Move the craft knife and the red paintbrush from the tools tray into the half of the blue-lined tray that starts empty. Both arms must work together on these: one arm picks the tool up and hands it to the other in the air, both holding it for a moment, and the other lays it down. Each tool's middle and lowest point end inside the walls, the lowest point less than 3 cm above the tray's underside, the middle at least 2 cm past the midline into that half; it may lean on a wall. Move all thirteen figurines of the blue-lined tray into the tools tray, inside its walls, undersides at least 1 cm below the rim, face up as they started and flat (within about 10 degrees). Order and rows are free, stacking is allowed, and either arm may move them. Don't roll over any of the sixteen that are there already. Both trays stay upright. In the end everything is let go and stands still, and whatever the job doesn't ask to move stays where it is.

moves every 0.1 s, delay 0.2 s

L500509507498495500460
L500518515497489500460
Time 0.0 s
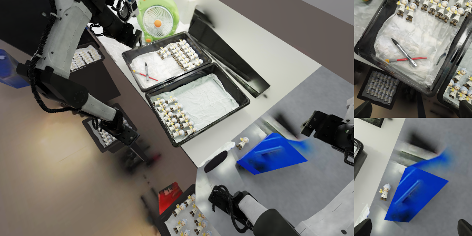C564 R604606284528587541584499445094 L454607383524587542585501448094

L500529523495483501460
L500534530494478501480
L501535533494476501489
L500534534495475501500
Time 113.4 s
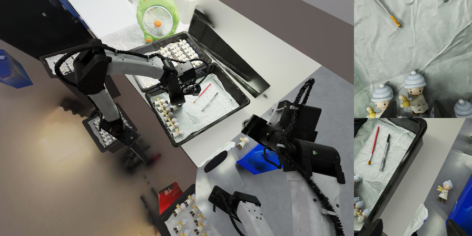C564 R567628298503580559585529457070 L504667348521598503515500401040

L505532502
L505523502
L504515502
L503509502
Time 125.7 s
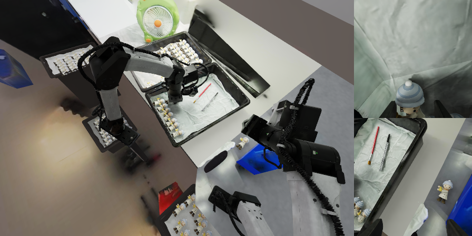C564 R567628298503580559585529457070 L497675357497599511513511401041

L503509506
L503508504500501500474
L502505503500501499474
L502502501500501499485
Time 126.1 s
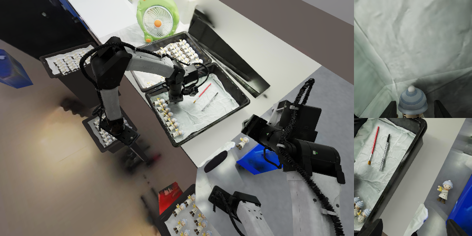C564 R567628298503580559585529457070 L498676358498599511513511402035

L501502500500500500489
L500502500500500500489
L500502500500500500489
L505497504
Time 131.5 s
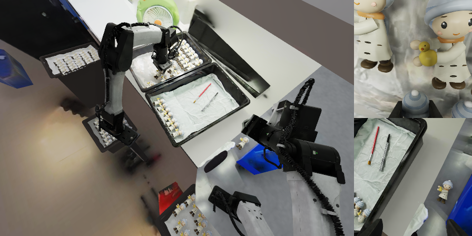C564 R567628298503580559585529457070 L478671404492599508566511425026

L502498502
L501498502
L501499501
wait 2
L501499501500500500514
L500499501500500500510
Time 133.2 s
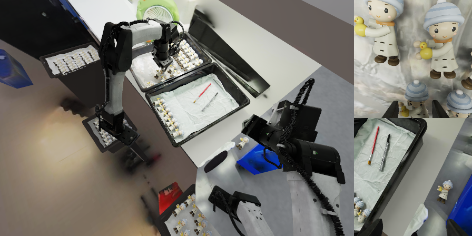C564 R567628298503580559585529457070 L480665405493599508565511425037

L507456456500506497500
L509467454500505496500
L510481452499503496500
L509492449497502497500
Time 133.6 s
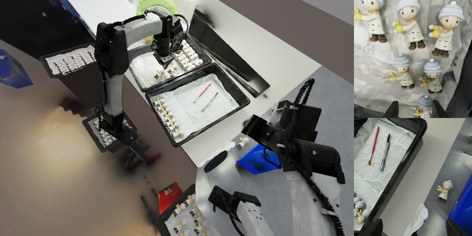C564 R567628298503580559585529457070 L483652396494599509559511420037

L510498450497501497500
L511500452498501496500
L511500453499501495500
L513500456500501493500
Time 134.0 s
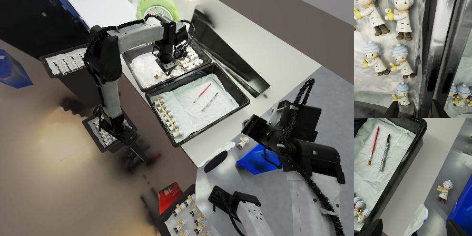C564 R567628298503580559585529457070 L486650381494600508554510416037

L516501458501501492500
L517503459501501491500
L518504459501501491500
L518505459500501491500
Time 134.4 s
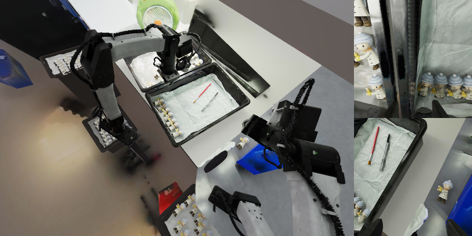C564 R567628298503580559585529457070 L489652366495600506549508413037

L518504460500501491500
L518505460500501491500
L517505459500501491500
L518505459499501491500
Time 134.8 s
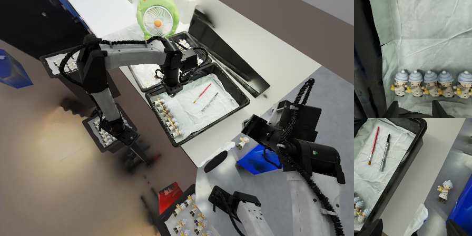C564 R567628298503580559585529457070 L494654352497600506543507410037

L518505459499500491500
L517506459499500491500
L516506458498499492500
L516506458498499492500
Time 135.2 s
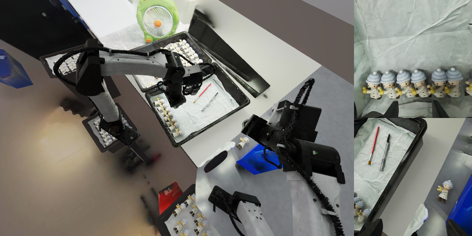C564 R567628298503580559585529457070 L498657338500600506538505408037

L516506459498498492500
L514507462498498493500
L510507471498497494500
L509509477498497495500
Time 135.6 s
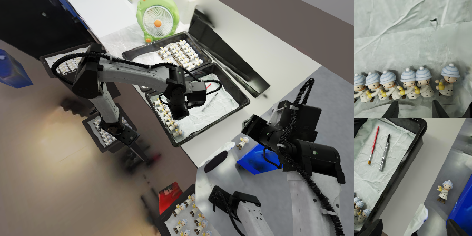C564 R567628298503580559585529457070 L502658324504600506534504406037

L507511481498497496500
L507512482498498497500
L507512484498499497500
L506512487498498498500
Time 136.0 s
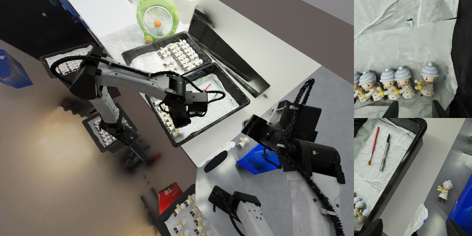C564 R567628298503580559585529457070 L504659316508600505533502406037

L504510491498498498500
L503512494498498498500
L503514495
L503516496
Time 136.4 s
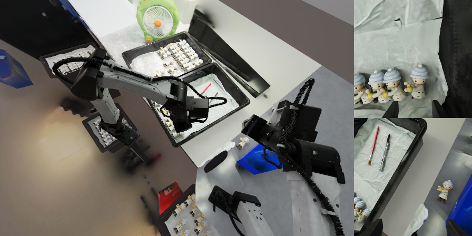C564 R567628298503580559585529457070 L506661313509600505533502406037

L503516495
L503512496
L503509496
L503507497
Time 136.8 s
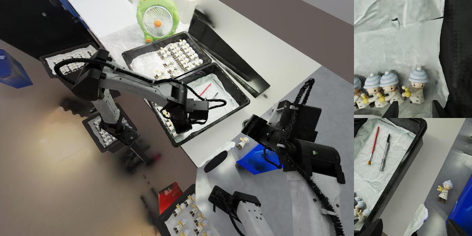C564 R567628298503580559585529457070 L506663312508600505533502406037

L502507497
L501507497
L501507497
L501506498
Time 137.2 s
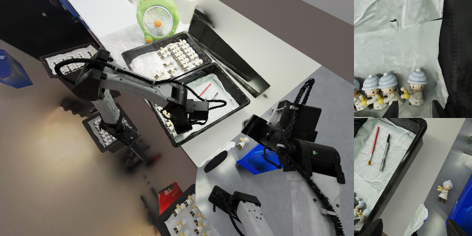C564 R567628298503580559585529457070 L506664312509599505533502406037

L501503498
L501502499
hold
hold
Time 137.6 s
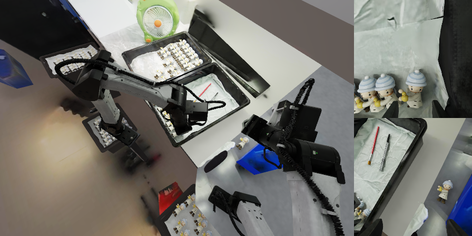C564 R567628298503580559585529457070 L506665312509599504534500406037

hold
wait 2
L499503501496501499500
L499506503492501497500
L500512502492501497500
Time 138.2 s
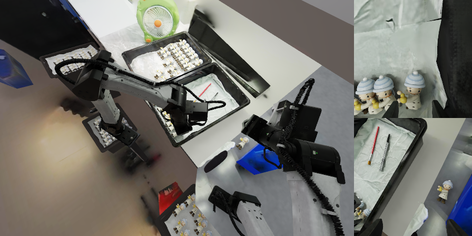C564 R567628298503580559585529457070 L506666311510599503534499406037

L504512503494502496500
L508510500497503495500
L509509499498503495500
L508510501499502496500
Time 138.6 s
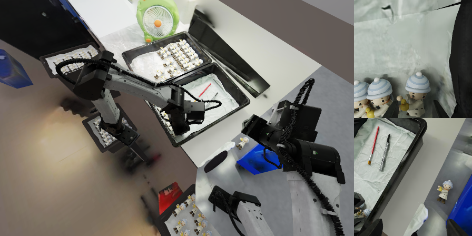C564 R567628298503580559585529457070 L504671312509600497536494407037

L507508501500502498500
L506507501
L506506502
L505507502
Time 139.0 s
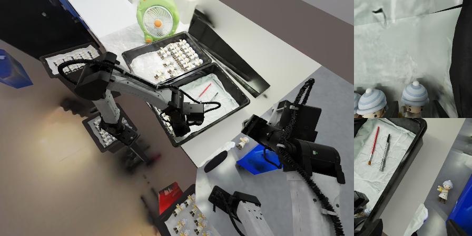C564 R567628298503580559585529457070 L505674311511599496535492407037

L504508502
L503507501
L503504501
L503501502
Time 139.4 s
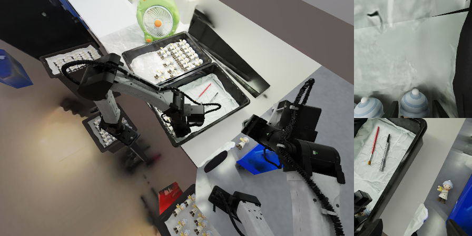C564 R567628298503580559585529457070 L506677311511599496535492407037

L502500502
L502500502
L501500502
hold
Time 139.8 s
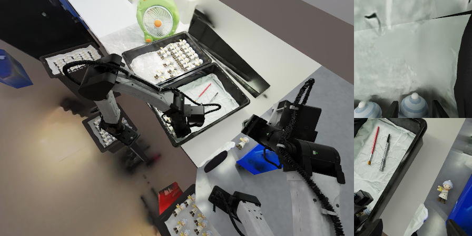C564 R567628298503580559585529457070 L507677311512599496535492407037

L501500501500502499478
L500500501500501500478
L500500501500500500488
L500500501500500500489
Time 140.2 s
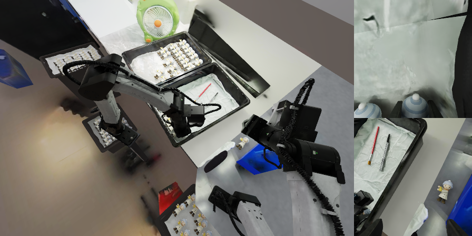C564 R567628298503580559585529457070 L507677311512599496533492406027

L500500501500500500489
L500500501500500500489
L503492502
L506485503
L506470505
L506455506500499499490
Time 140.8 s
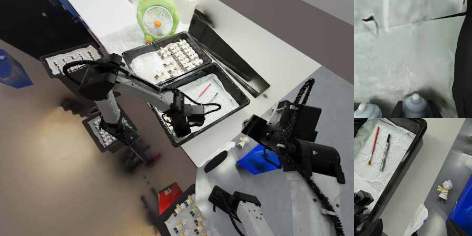C564 R567628298503580559585529457070 L507677311512599495533492406026

L501441514500497500490
L495430521500496500490
L489426529500495500490
L483429531500495501490
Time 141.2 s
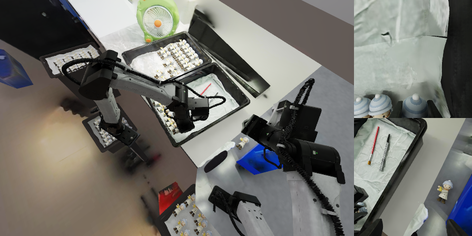C564 R567628298503580559585529457070 L510668315513599496535491407026

L476447532500496502490
L472462532499497503490
L470478532499498503490
L473485533499499501490
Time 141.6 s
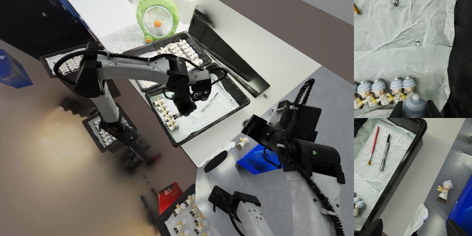C564 R567628298503580559585529457070 L509651327515599498542492410026

L477488533
L477491533500501498490
L476494532499501499490
L478496532499501499490
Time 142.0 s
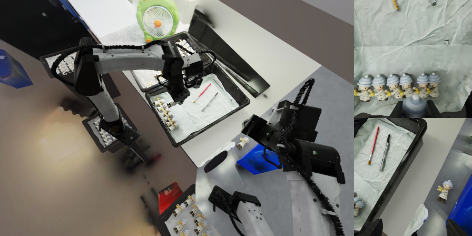C564 R567628298503580559585529457070 L502649341512599498547492412026

L480495533500501499490
L481496532500500499490
L483497533499500499490
L484499534499499499490
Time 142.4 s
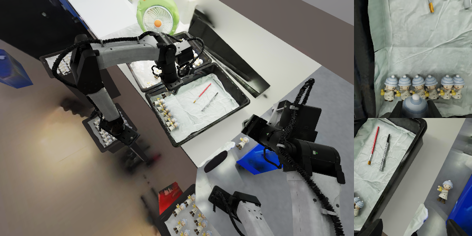C564 R567628298503580559585529457070 L496650354513599499551492414026

L486499536499499499490
L489497538500499498490
L492493540
L493493540501500497490
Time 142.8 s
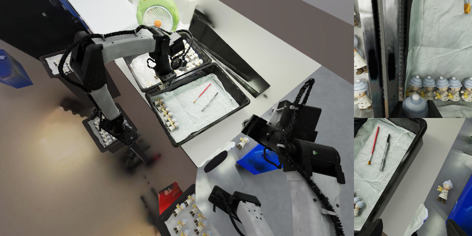C564 R567628298503580559585529457070 L488652367511599498555492417026

L493494540501500497490
L492495539500499498490
L491495539500499498490
L490495539500498498490
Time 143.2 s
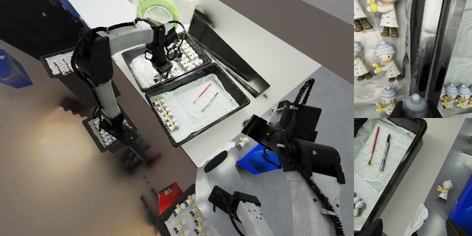C564 R567628298503580559585529457070 L484653381512599499558492419026

L489497537499498499490
L488498535499497499490
L489500535
L489501534498499499490
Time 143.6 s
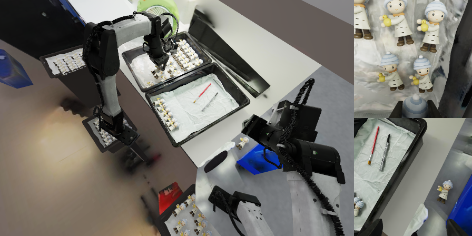C564 R567628298503580559585529457070 L480655396513599501562493422026

L491506533498499499490
L492510530
L496507517
L500509512
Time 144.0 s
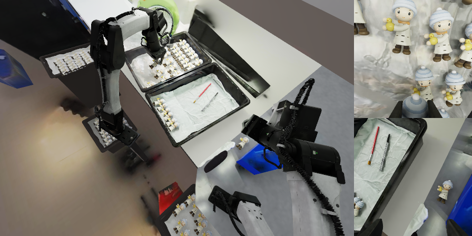C564 R567628298503580559585529457070 L475658409513599502565493424026

L502509508499500498490
L504511510
L504511512
L505510509
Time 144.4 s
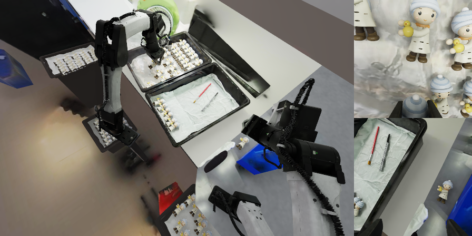C564 R567628298503580559585529457070 L473663413512599499565492425026

L506509506
L507508503
L506510500
L505511498
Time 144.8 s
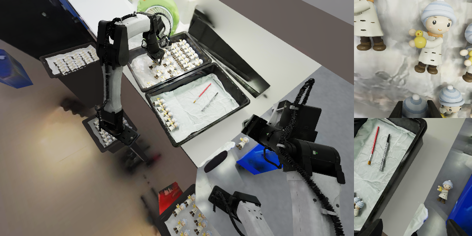C564 R567628298503580559585529457070 L473667416512599501566492425026

L506511498
L506510498
L506507498
L506505498
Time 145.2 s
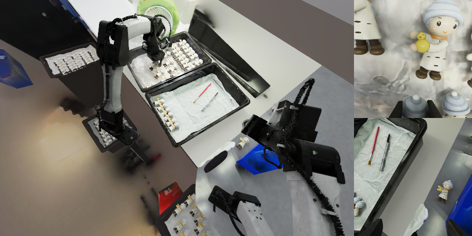C564 R567628298503580559585529457070 L473669416513599501566493425026

L506503498
L506502498
L506502497
L505502497
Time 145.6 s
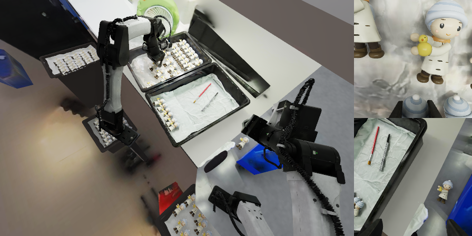C564 R567628298503580559585529457070 L473670416513599501566493425026

L504501498
L503501499
L502500499
hold
hold
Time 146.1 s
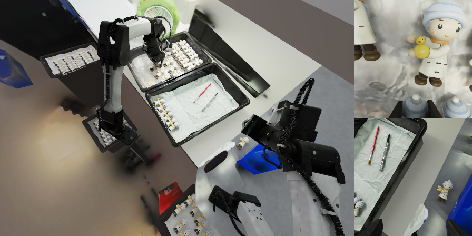C564 R567628298503580559585529457070 L474671416514599500565491425026

hold
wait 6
L500499500500499500514
hold
hold
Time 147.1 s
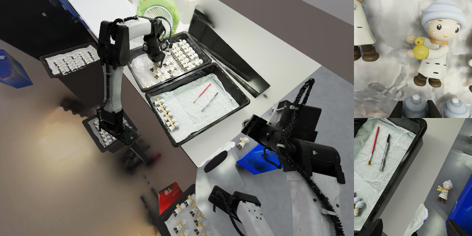C564 R567628298503580559585529457070 L474671416514599500565491425027

L500499500500500500490
L500499500500500500489
L500499500500500500493
hold
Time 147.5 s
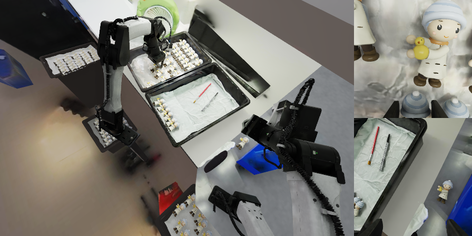C564 R567628298503580559585529457070 L474671416514599500566491425032

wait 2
L499487500
L498475500
L496460495500501501500
L492451488499502502500
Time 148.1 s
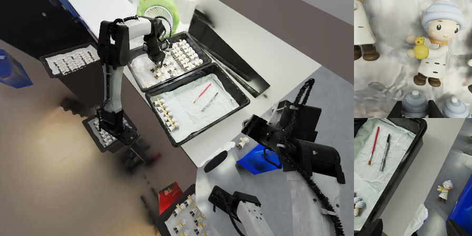C564 R567628298503580559585529457070 L474670416514599500566491425028

L496454473498504504500
L501456463498505505500
L508460456499506505500
L510465455500506506500
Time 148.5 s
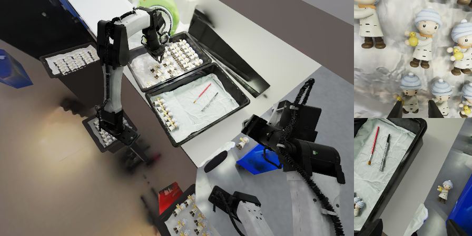C564 R567628298503580559585529457070 L475660414513599498565490425028

L507474455500504507500
L504482454499503509500
L503489454499502509500
L503492455500502508500
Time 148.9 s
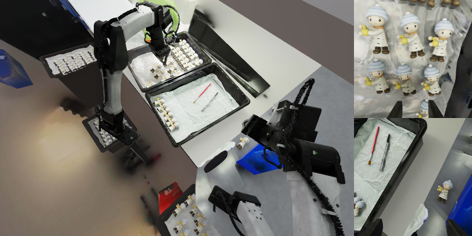C564 R567628298503580559585529457070 L482651401512599497558491419028

L502495456501502508500
L503496458501502508500
L504499459502502508500
L503503460502502508500
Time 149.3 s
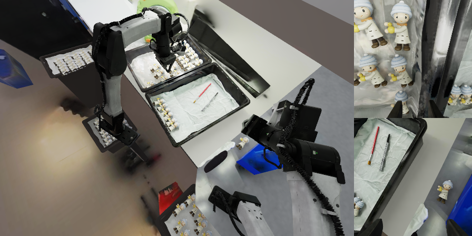C564 R567628298503580559585529457070 L488650386507600493554490417028

L502506461502502507500
L503507464504501506500
L505507466505501505500
L508508468505502504500
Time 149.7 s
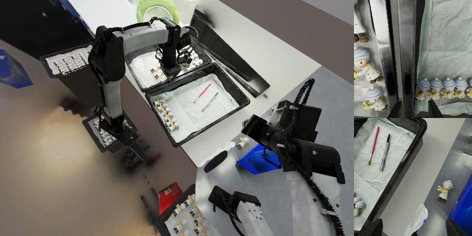C564 R567628298503580559585529457070 L492653371500599489550491414028

L509508469505502504500
L509509470505502504500
L508509469505502504500
L508509468505502504500
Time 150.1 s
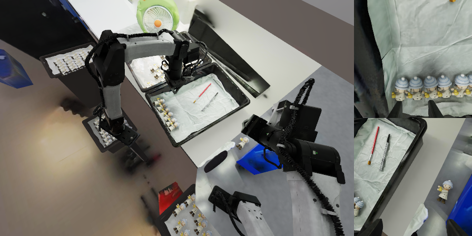C564 R567628298503580559585529457070 L497657357494599488546492411028

L508510468505501503500
L509510468505501503500
L509510468504500504500
L509509469504500504500
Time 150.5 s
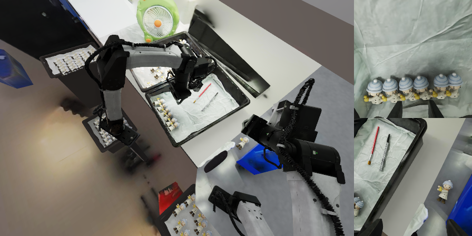C564 R567628298503580559585529457070 L502659344491599489541494409028

L504509480503499504500
L504509484503499504500
L505508487503499503500
L506507486503500503500
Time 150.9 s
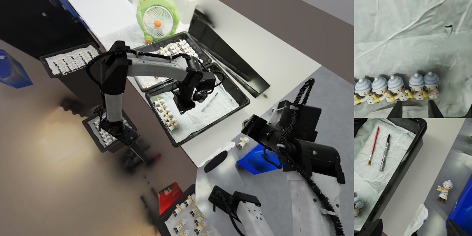C564 R567628298503580559585529457070 L505661332488599491538496408028

L507505487503501502500
L506506492
L503507497
L502509499
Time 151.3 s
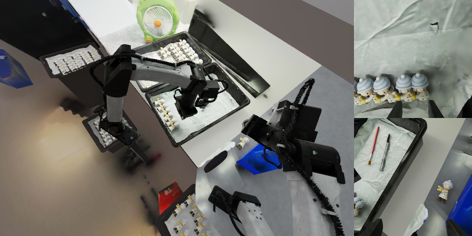C564 R567628298503580559585529457070 L506663326485598491537497407028

L501511499
L500513498
L498515498
L496515498501500503500
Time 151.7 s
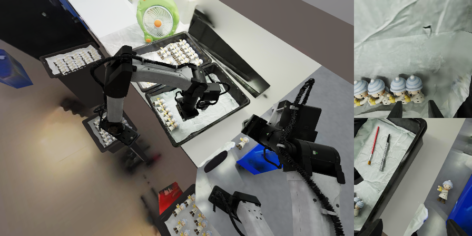C564 R567628298503580559585529457070 L508663325486599492538498408028

L495513500501500503500
L495510501501500503500
L495509502501500503500
L494508502501500503500
